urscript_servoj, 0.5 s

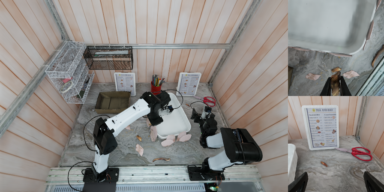R joints -4 90 11 71 5 1, 363 -344 120, 98 -16 -14, -16 -99 -1, 94. L joints -51 112 111 -80 0 16, 251 -13 182, 10 -13 -99, -93 -37 -5, 16. Camera -110 52 879, 63 0 -78, -1 -100 -1
servoj([-0.0690, 1.5626, 0.1947, 1.2340, 0.0957, 0.0154]) # right
rq_move(0) # right
servoj([-0.8968, 1.9487, 1.9417, -1.3927, -0.0009, 0.2812]) # left
rq_move(212) # left

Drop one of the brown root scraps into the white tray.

servoj([-0.9633, 2.3933, 2.2429, -1.3468, -0.0210, 0.0823]) # left
rq_move(255) # left
